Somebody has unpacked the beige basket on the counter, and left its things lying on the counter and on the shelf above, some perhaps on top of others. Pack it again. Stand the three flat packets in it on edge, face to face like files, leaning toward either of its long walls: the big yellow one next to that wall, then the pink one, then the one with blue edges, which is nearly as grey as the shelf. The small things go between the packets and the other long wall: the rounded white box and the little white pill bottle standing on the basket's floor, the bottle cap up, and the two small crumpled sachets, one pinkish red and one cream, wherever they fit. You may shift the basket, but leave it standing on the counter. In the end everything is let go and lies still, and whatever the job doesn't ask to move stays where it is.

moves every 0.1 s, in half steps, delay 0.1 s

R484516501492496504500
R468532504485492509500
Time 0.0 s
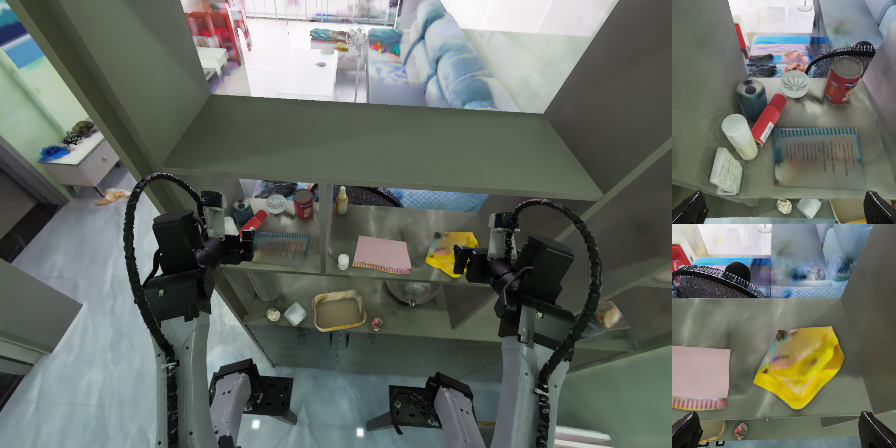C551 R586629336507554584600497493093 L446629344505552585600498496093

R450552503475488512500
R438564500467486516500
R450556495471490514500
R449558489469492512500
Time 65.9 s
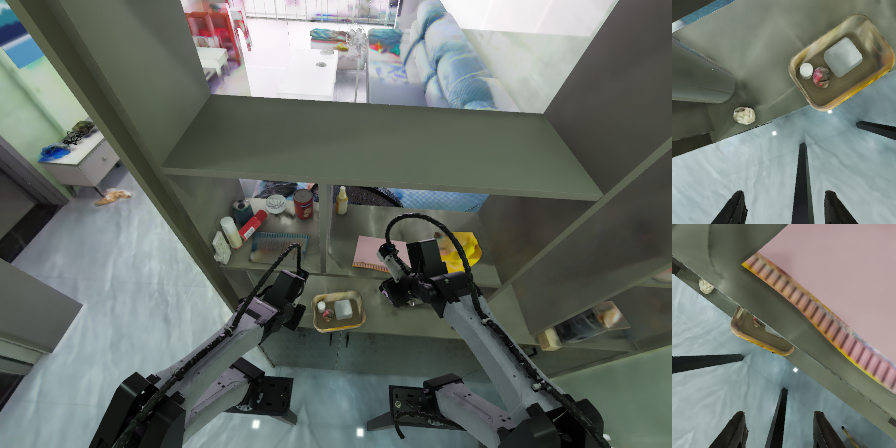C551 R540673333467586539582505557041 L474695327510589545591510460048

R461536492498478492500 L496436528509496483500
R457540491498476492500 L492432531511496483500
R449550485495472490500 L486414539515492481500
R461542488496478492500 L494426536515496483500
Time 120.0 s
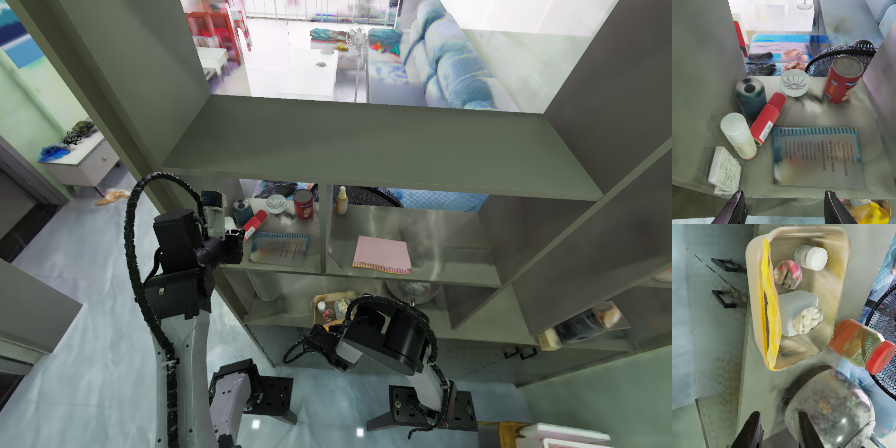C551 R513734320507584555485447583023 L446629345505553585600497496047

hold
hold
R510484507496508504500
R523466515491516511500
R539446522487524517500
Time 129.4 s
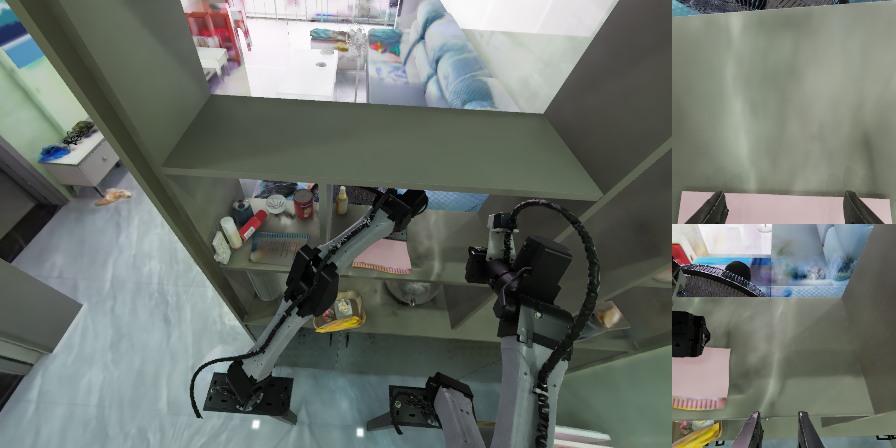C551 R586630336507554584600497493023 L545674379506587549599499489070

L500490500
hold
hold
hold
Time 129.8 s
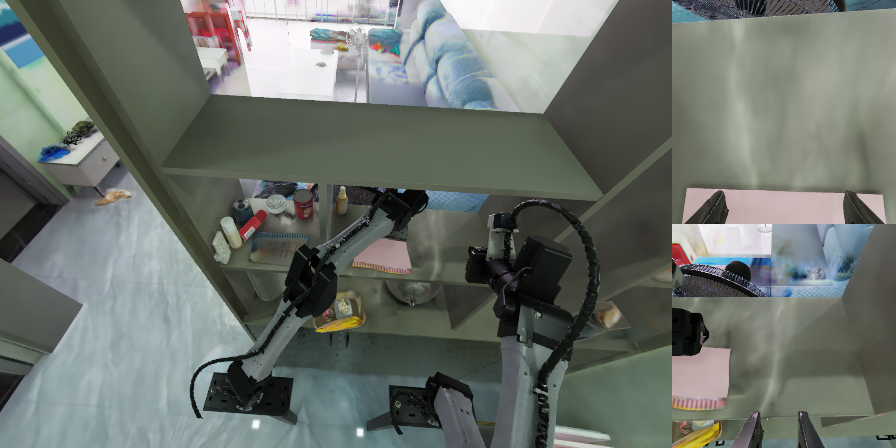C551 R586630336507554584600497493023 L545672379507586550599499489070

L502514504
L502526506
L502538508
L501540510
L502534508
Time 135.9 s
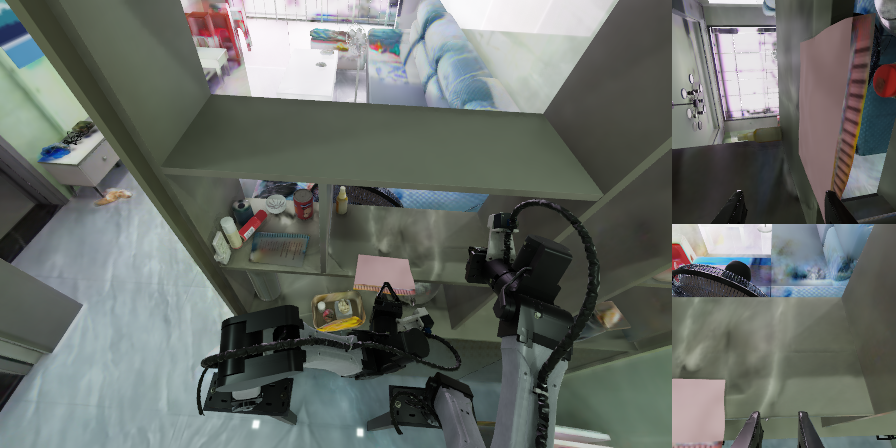C551 R586630336507554584600497493023 L540668330514519597499598481048

L498504494
L498504494
L500504496
L500504498
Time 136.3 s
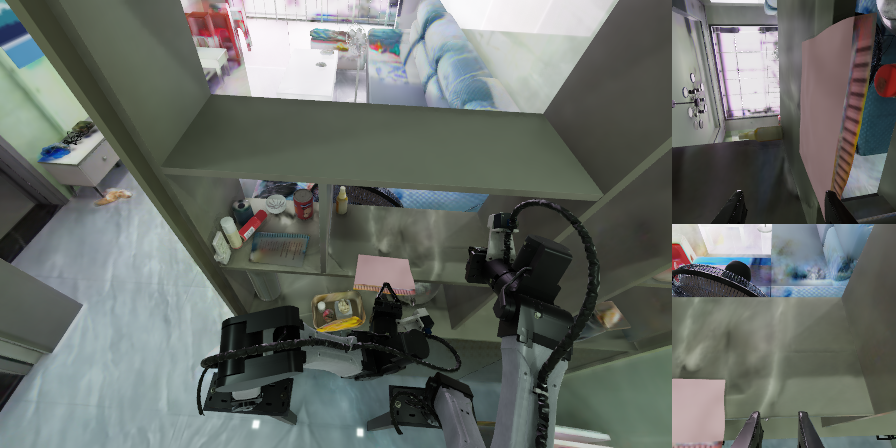C551 R586630336507554584600497493023 L539668329514518597500598482048

L500506500
L500506500
L500508500
L500508500
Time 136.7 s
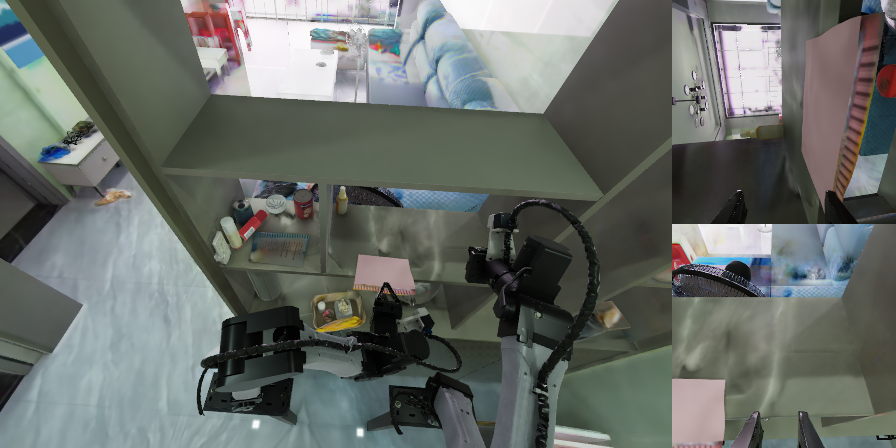C551 R586630336507554584600497493023 L539667329513517598501598482048

L502508500
L502508500
L502506500
hold
hold
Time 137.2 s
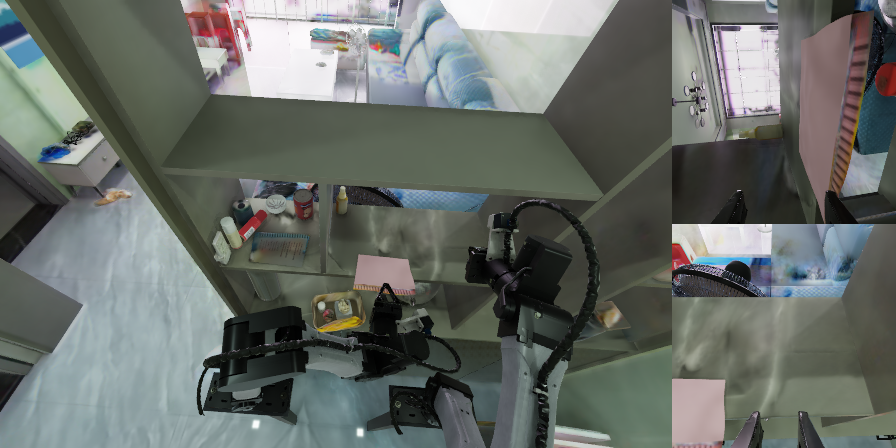C551 R586630336507554584600497493023 L539668329513518598500598482048

hold
L504520496
L505542492
L506552500500498498500
L505552510
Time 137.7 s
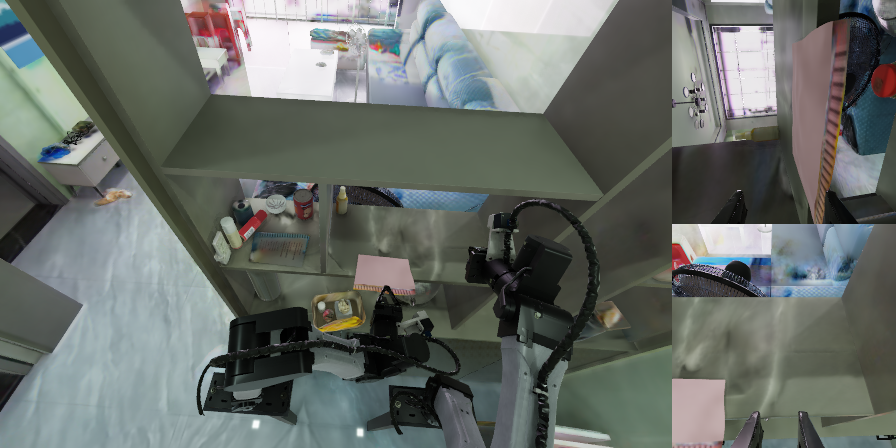C551 R586630336507554584600497493023 L540672328513518597498598482048

L505528524502496494500
L506512532501496492500
L502500540502498494500
L505500544
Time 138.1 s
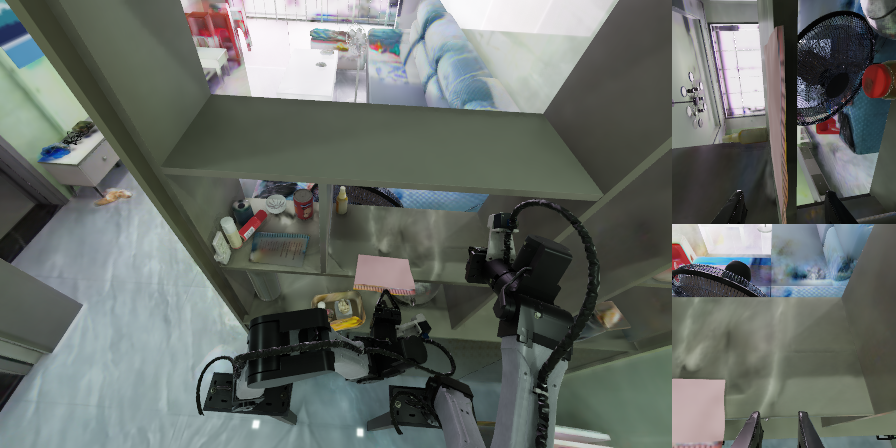C551 R586630336507554584600497493023 L541679330512518598499598482048

L511500541
L513504541
L512504537
L514500535
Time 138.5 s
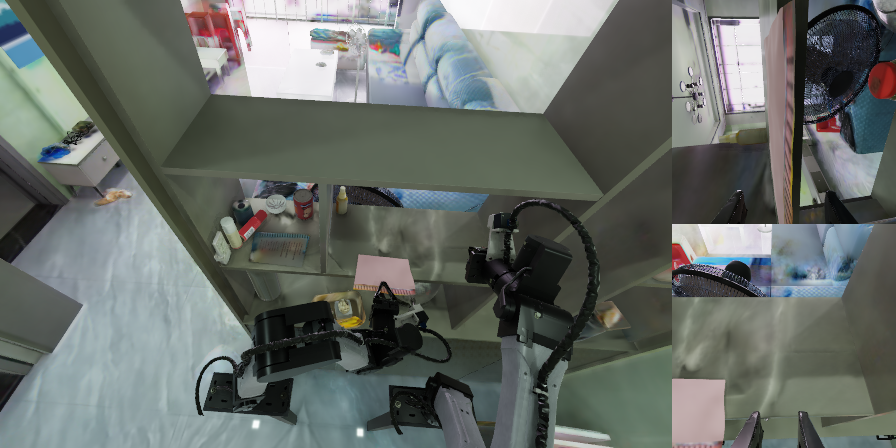C551 R586630336507554584600497493023 L540679336510517598500598483048

L516496525
L515494517
L517492511
L515492509500504496477
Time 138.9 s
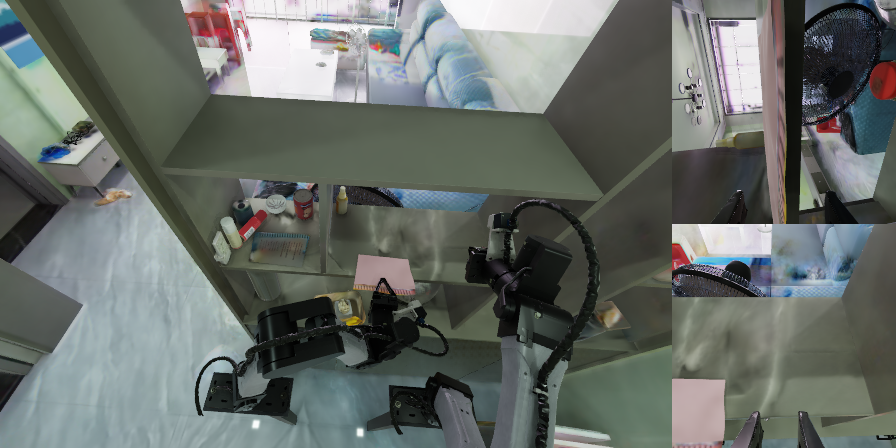C551 R586630336507554584600497493023 L540680339511518598500598482048

L513494509500502498477
L513494509500502498488
L510494507
L506496506
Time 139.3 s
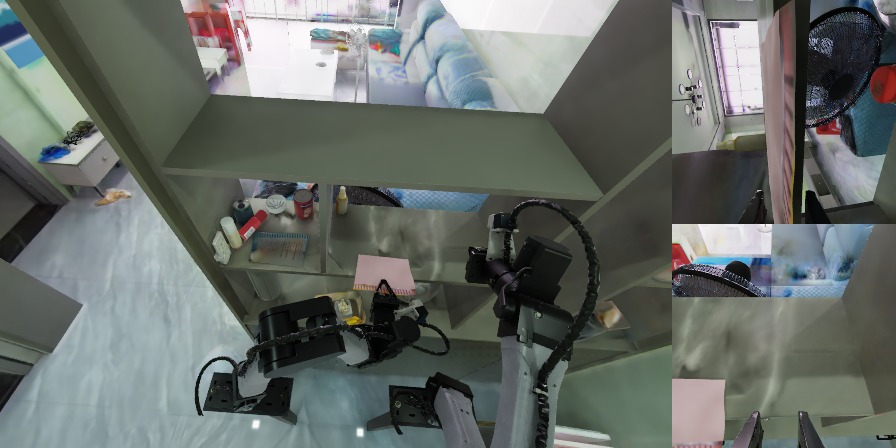C551 R586630336507554584600497493023 L541680340512517598500598482025

L504498502
L502486500
L500474500
L498476500500500500491
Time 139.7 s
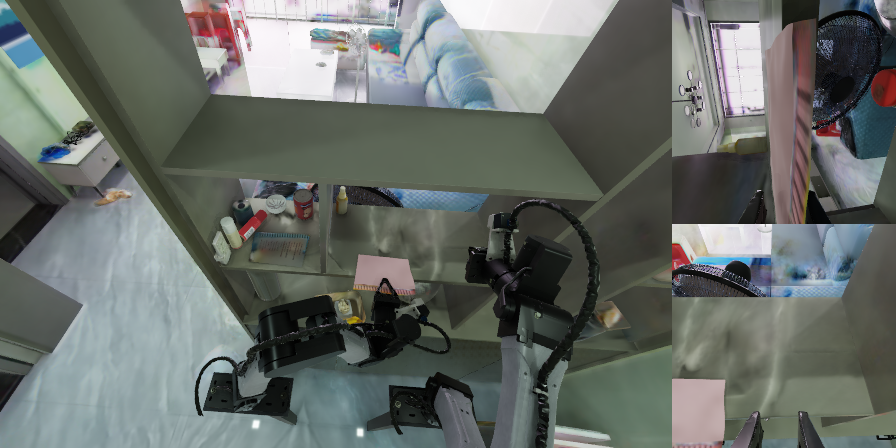C551 R586630336507554584600497493023 L542679340512517598501598482025

L496476500500500500491
L496476500500500498491
L496478502
L498478500500500498485
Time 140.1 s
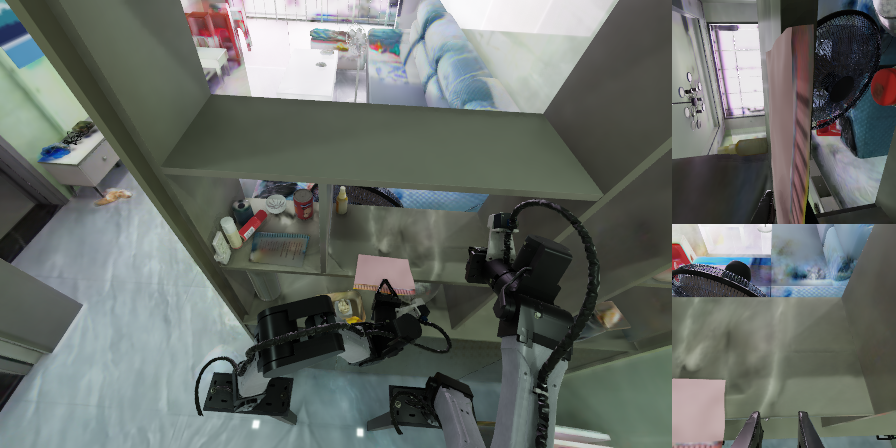C551 R586630336507554584600497493023 L542679340513518598499598482014

L498478500502500496487
L498482500502500496494
L496502498
L496506498
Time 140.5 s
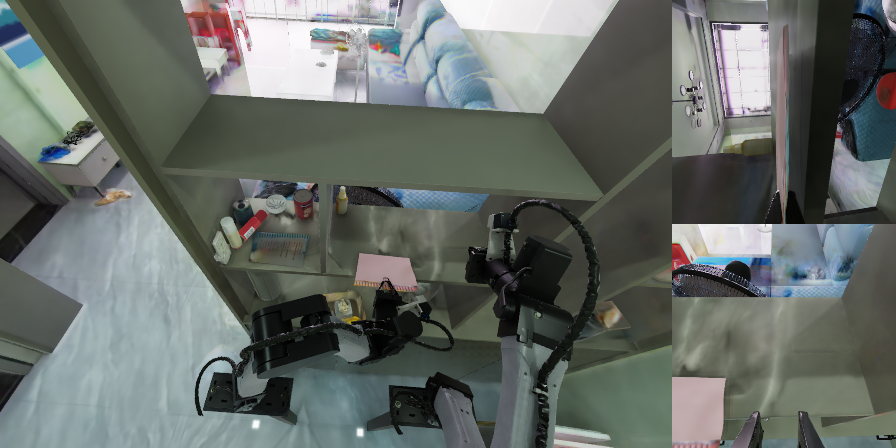C551 R586630336507554584600497493023 L543676340513517598502598483003

L494506498
L496504498
L496504498
hold
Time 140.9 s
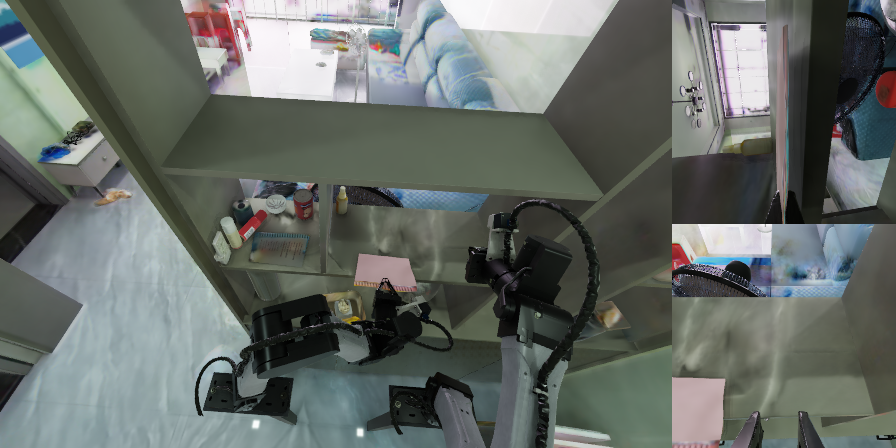C551 R586630336507554584600497493023 L542676340513517598501598482003

hold
hold
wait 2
L498468494
L495440488502498494498
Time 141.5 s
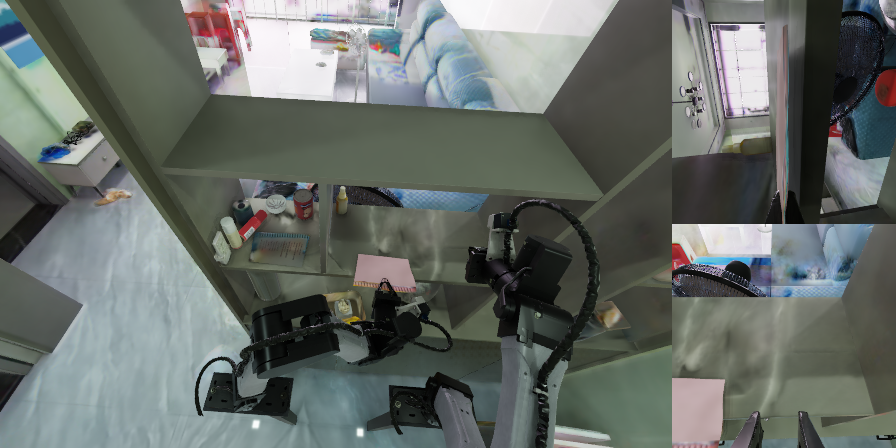C551 R586630336507554584600497493023 L542676340513518598500598482003

L502430462498506494498
L506434441496510494498
L510460441494512498498
L512486433492514500498
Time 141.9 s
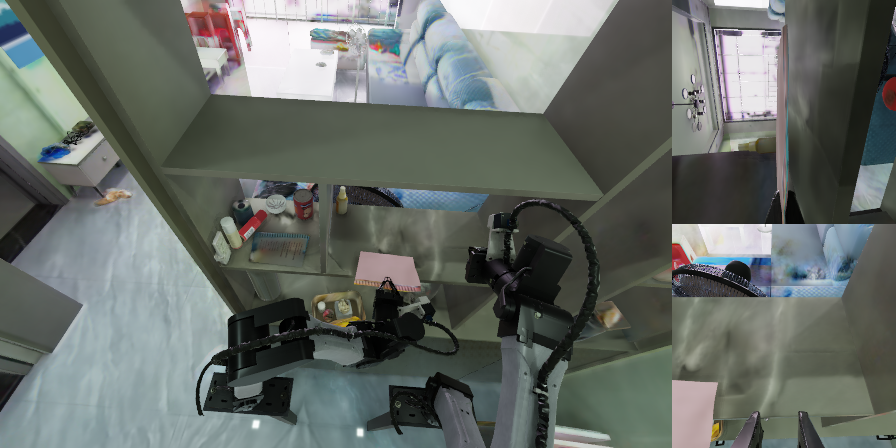C551 R586630336507554584600497493023 L542667337516517597503598482003

L510500429488516499498
L511502419488520495498
L511512411481524491498
L509528411477526489498
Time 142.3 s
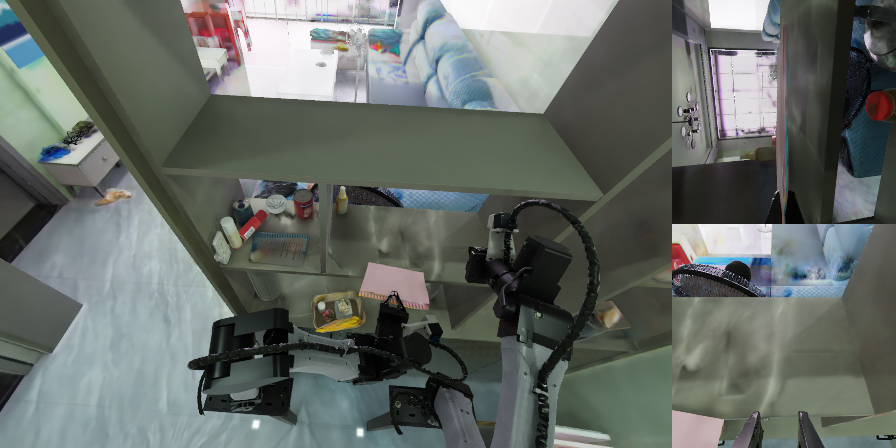C551 R586630336507554584600497493023 L545664325526521594502598478003

L505536426478522493498
L499562454474514500498
L493582480470508506498
L490598495467504510498
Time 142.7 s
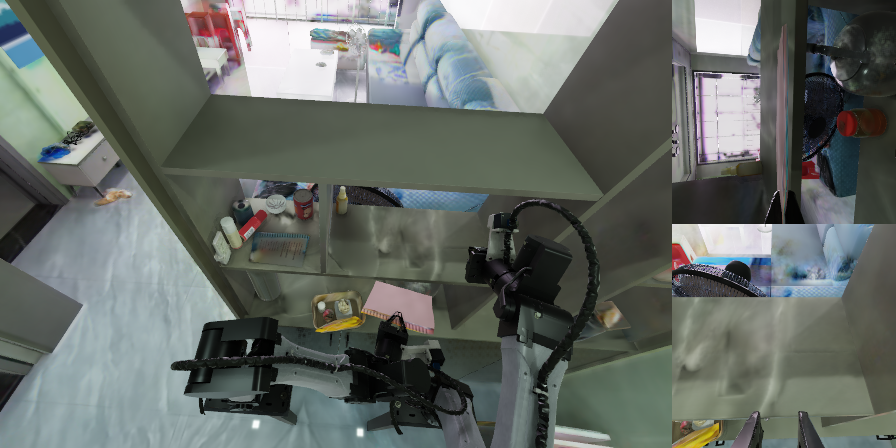C551 R586630336507554584600497493023 L546668313539528588502595469003

L490586499475502510498
L485592511475498514498
L479594519473496516498
L476602530471492518498
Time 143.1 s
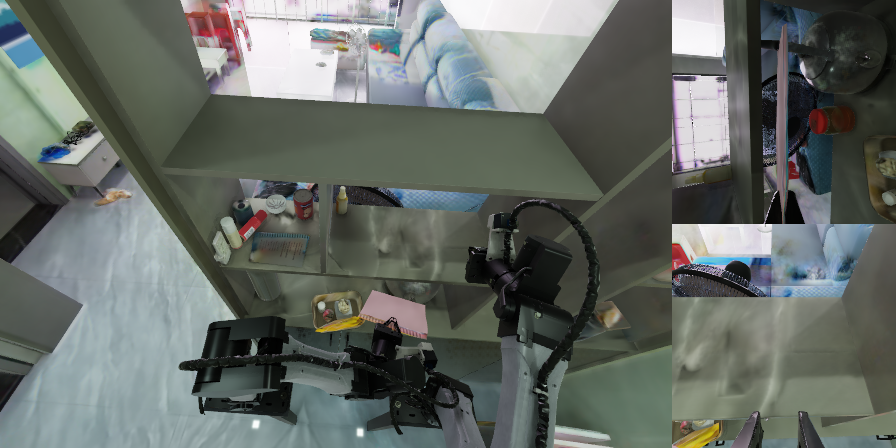C551 R586630336507554584600497493023 L545679313539541583499590456003

L470606530469490518498
L468608528467490518498
L466604526467488518498
L462602526465486516498
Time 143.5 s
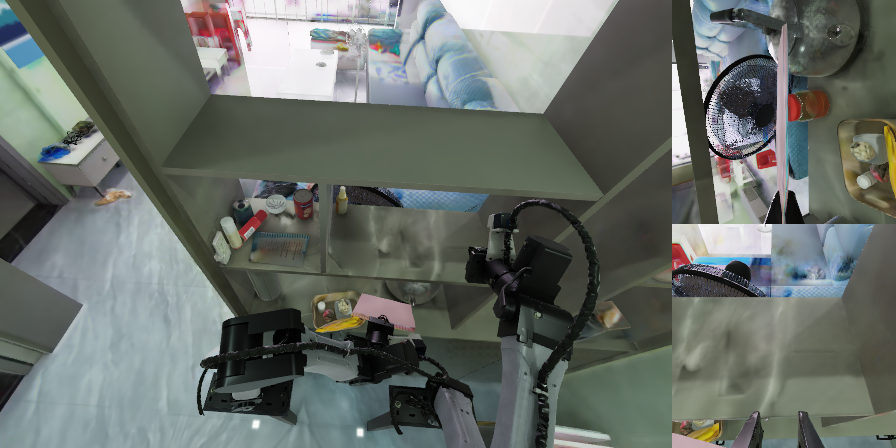C551 R586630336507554584600497493023 L541691319532552579495584446003

L461602524465486516498
L463592524467486514498
L463590522467484512498
L465588522467482510498
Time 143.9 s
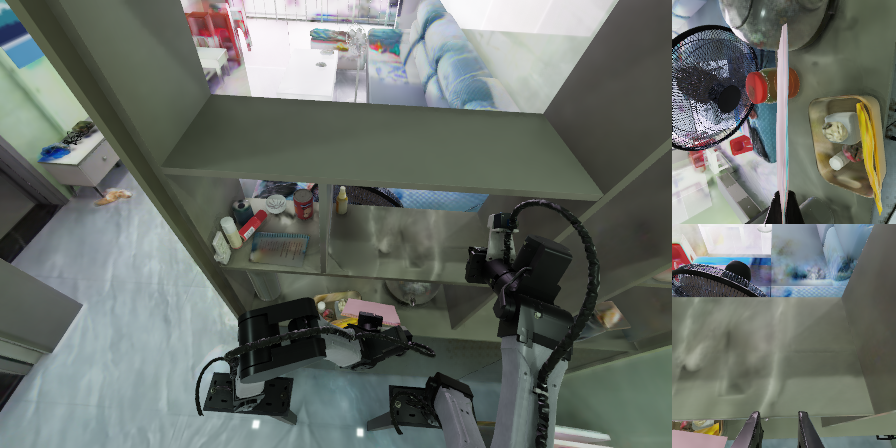C551 R586630336507554584600497493023 L534706325520567571494573432003

L469578520468482508498
L467578518468480506498
L461580516466478506498
L465574514468480506498
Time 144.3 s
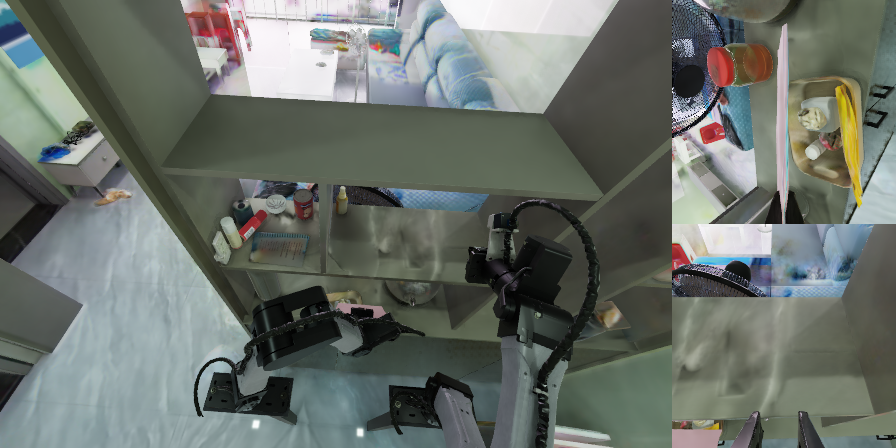C551 R586630336507554584600497493023 L528717330511577563499563422003

L461574512468478506498
L462568506470480504498
L464566504472480504498
L472552500476486505498
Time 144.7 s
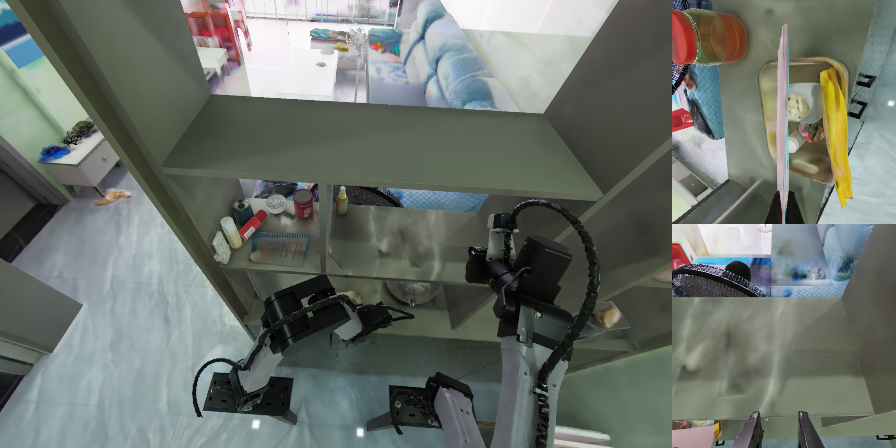C551 R586630336507554584600497493023 L523726333504584554506554416003

L478544497480488505498
L480538495482488503498
L478540495482488505498
L476540494482488505498
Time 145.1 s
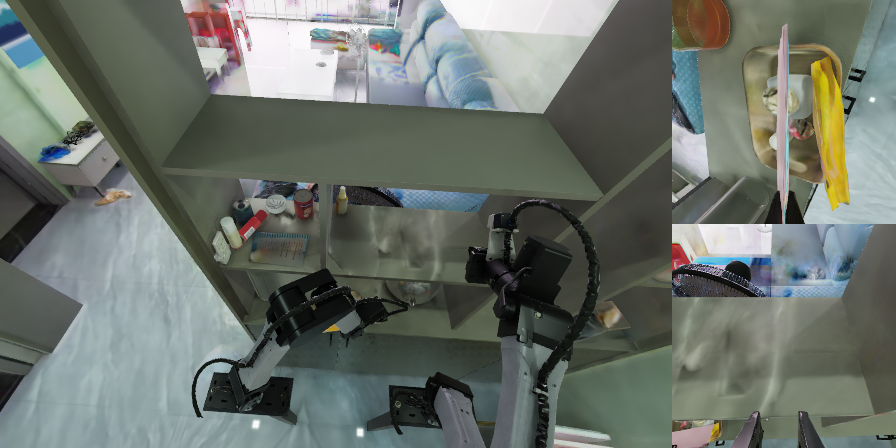C551 R586630336507554584600497493023 L519731335501588547511547412003

L478536493484490507498
L484528493486492505498
L484526493486494507498
L482528493486492507498
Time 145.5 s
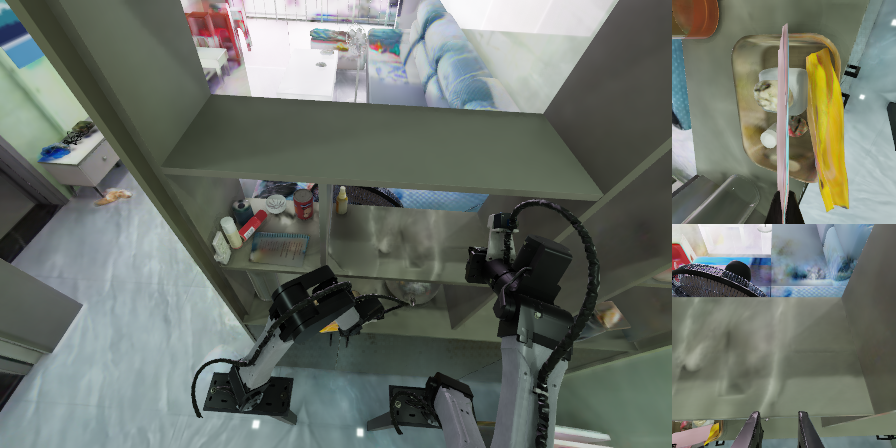C551 R586630336507554584600497493023 L517734335499590544514543411003

L477532491486492507498
L477530489486492507498
L481526489488494507498
L485520489490496507498
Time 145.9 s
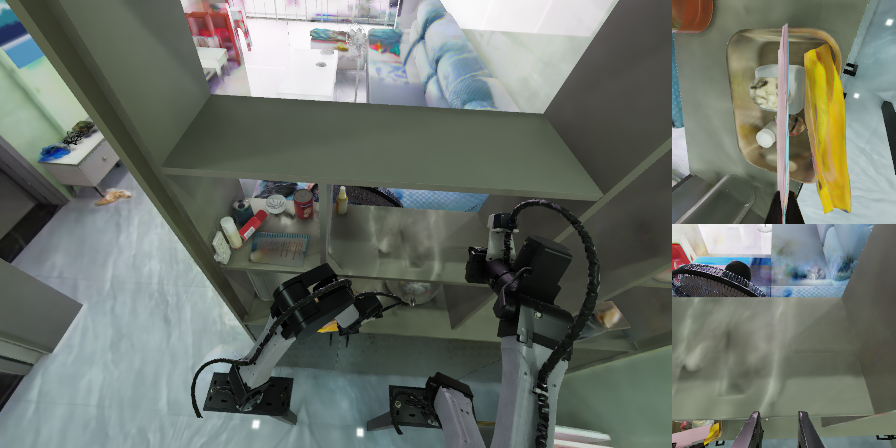C551 R586630336507554584600497493023 L516736336498591541516541410003

L487518489492496506498
L487518489492496506498
L485518489492496506498
L487516489492498506498
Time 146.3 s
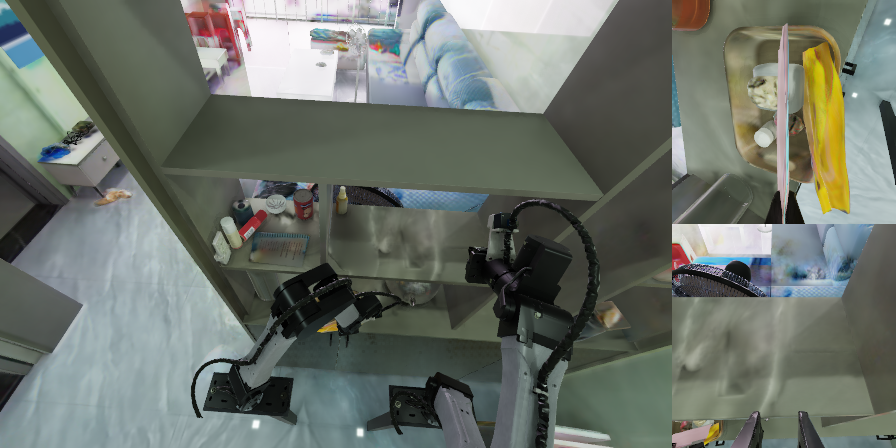C551 R586630336507554584600497493023 L516737335498592540517540410003

L492510493494498504498
L496504498
hold
hold
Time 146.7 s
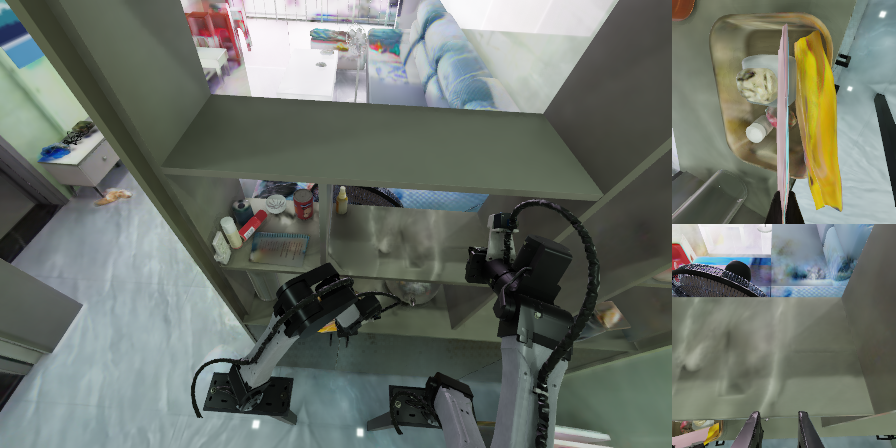C551 R586630336507554584600497493023 L515738334495593538517538409003

hold
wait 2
L500520500498500500498
L500538502494502498498
L498554504492502499498
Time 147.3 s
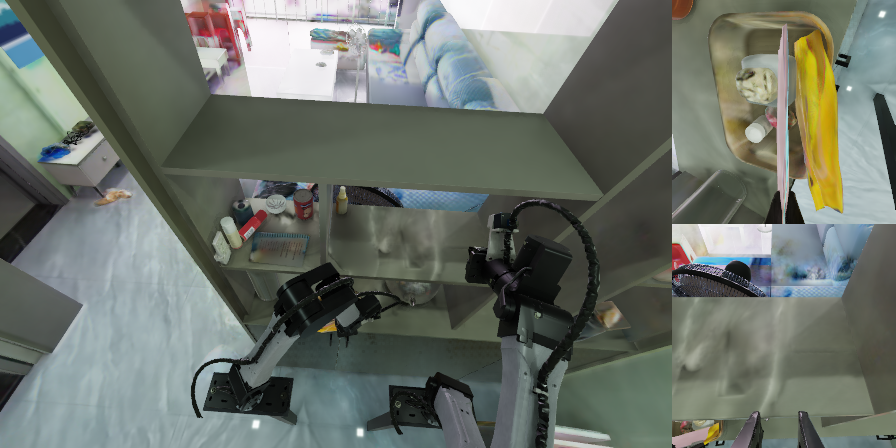C551 R586630336507554584600497493023 L514740334495593537517537409003

L500554508490502497498
L509550513492504495498
L513548517492506493498
L513546517492506493498
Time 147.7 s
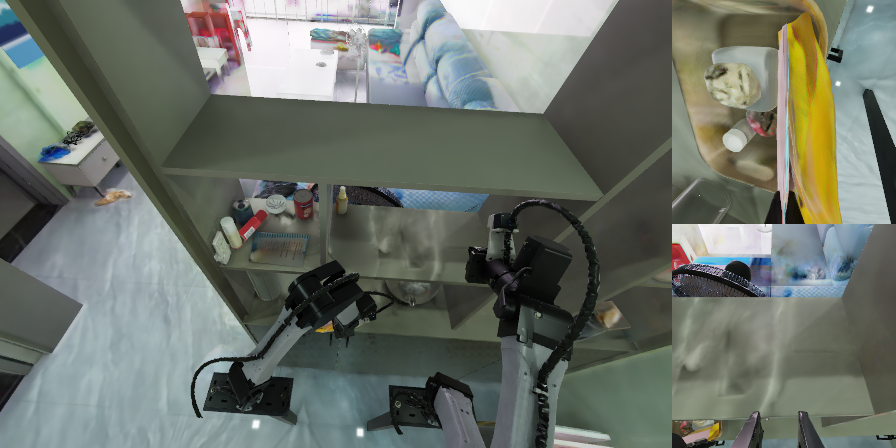C551 R586630336507554584600497493023 L512749335494595531519531407003

L509542515490506495498
L509528511492506497498
L508522507494508496498
L506520504496508498498
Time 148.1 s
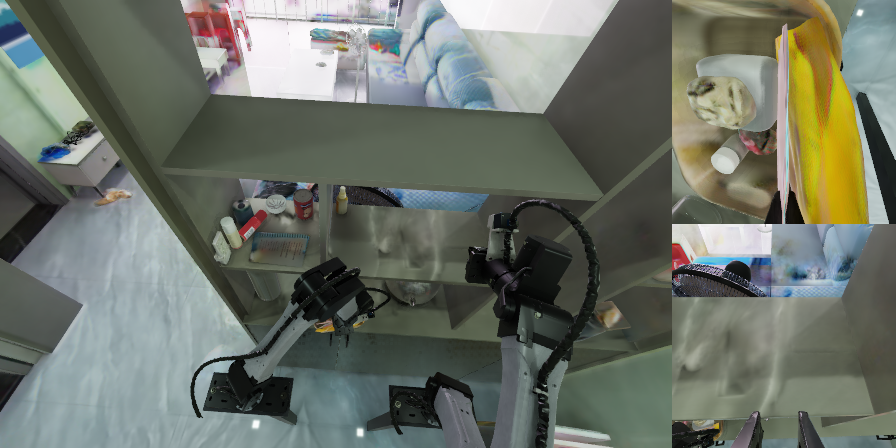C551 R586630336507554584600497493023 L513755338495596527520527406003

L504522502496508498498
L502522500494506498498
L502520498494506498498
L502520498494506498498
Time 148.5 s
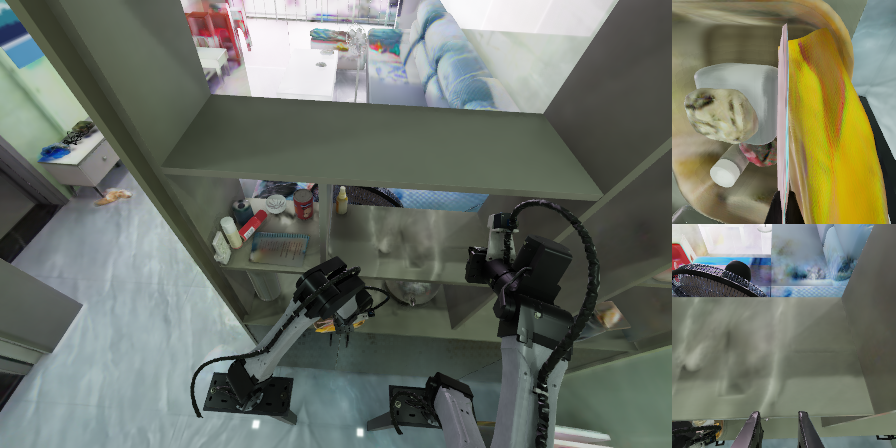C551 R586630336507554584600497493023 L514758339497596526520527406003

L502520496494506500498
L500516494494508500498
L500510492496506500498
L499506490496506500498
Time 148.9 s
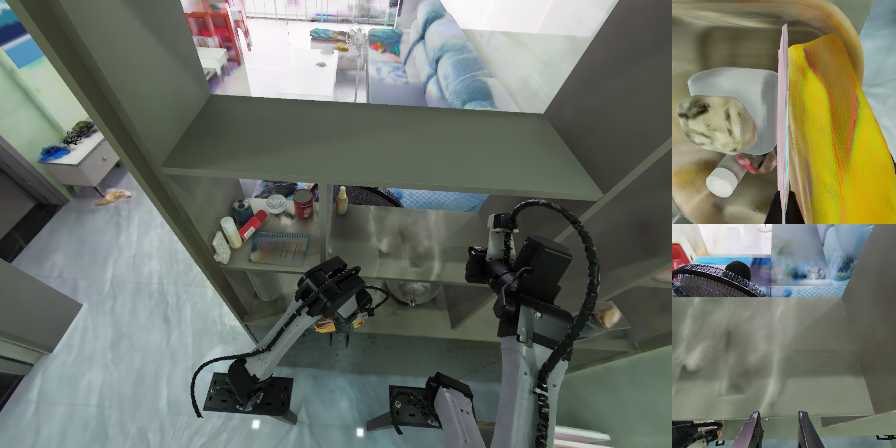C551 R586630336507554584600497493023 L514760340497597525520525405003

L499506490496506500498
L499506490496506500498
L499506490496506500498
L499504490496506500498
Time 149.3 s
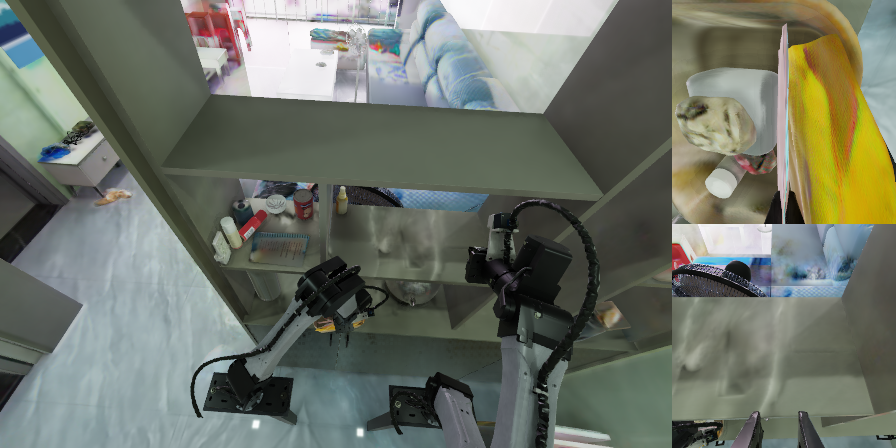C551 R586630336507554584600497493023 L514761340497597525520525405003

L498504492
L498504492
L498504492
L498504492
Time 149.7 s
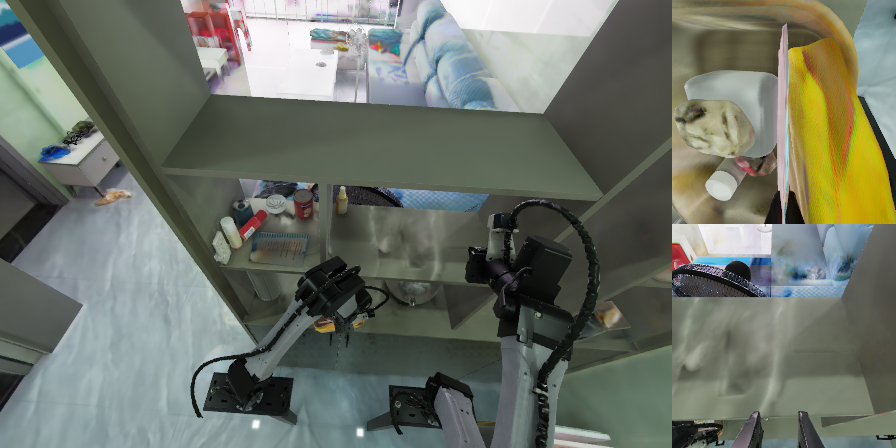C551 R586630336507554584600497493023 L514761340498597525518525405003

L498504492
L496504492
L496502494
L496502494
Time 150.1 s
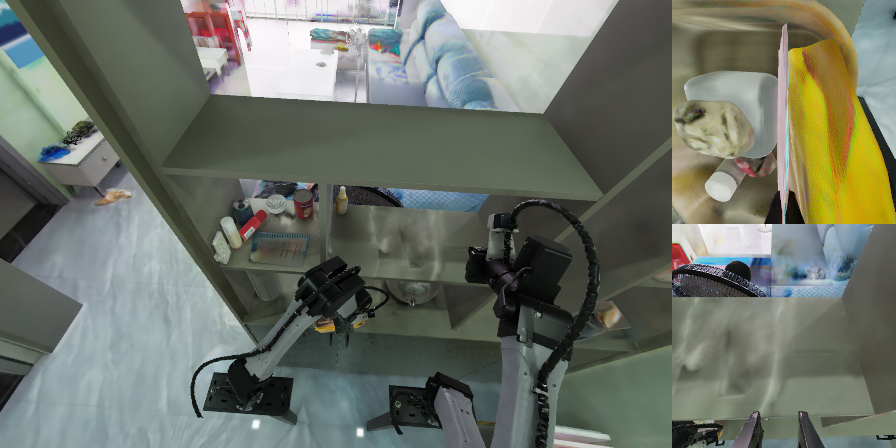C551 R586630336507554584600497493023 L514761340498597524518524405003

L496502494
L496502494
L496502494
L496502496
L496502496
L496502496
L496502496
L498502496
L498502496
L498502496
L498502496
L498502496498500502514
L498502498500500502509
L498500500500500500506
L505492512506498498500
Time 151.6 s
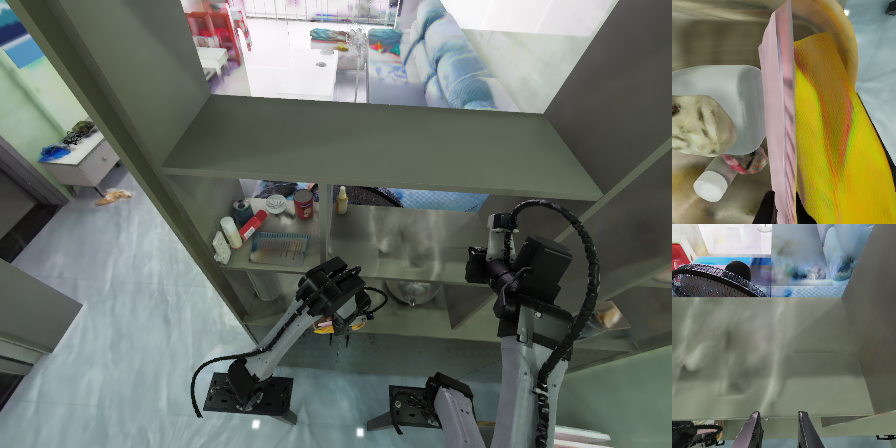C551 R586630336507554584600497493023 L513762338497598521517521404012

L509490515508498498500
L509490515508498498500
L509490515508500498500
L524468531511498491500
L541446542515500487500
L542434537517500489500
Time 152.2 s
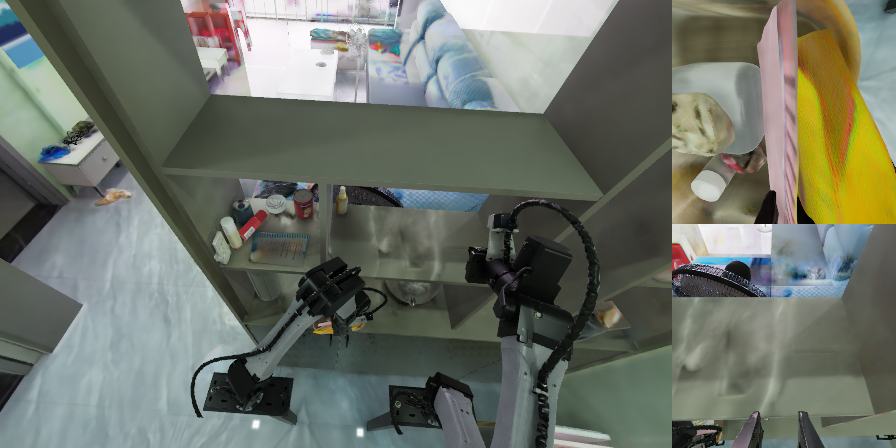C551 R586630336507554584600497493023 L513762338497598521517521404012

L542424529518500493500
L537418512522498499500
L530414492522496505500
L525416480524496506500
